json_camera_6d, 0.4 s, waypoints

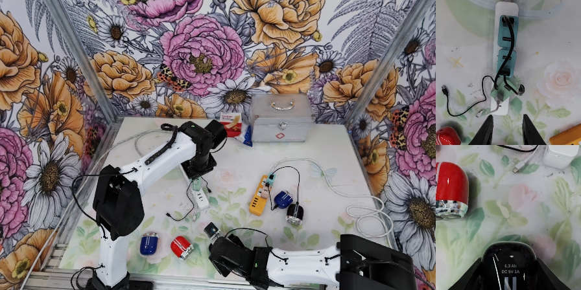R 1 340 763, -43 14 89, 71 -55 44, 57. L -69 99 820, -9 48 87, 86 -40 31, 31. Camera 836, -1 -62 -78
{"right": {"position": [0.001, 0.340, 0.763], "rotation": [-0.550, -0.824, -0.135, 0.713, -0.548, 0.438], "gripper": 0.057}, "left": {"position": [-0.069, 0.099, 0.820], "rotation": [-0.498, -0.781, 0.378, 0.862, -0.399, 0.311], "gripper": 0.031}}

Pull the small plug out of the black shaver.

{"right": {"position": [0.003, 0.341, 0.765], "rotation": [-0.562, -0.817, -0.127, 0.710, -0.555, 0.433], "gripper": 0.044}, "left": {"position": [-0.072, 0.101, 0.813], "rotation": [-0.478, -0.778, 0.409, 0.875, -0.382, 0.296], "gripper": 0.032}}
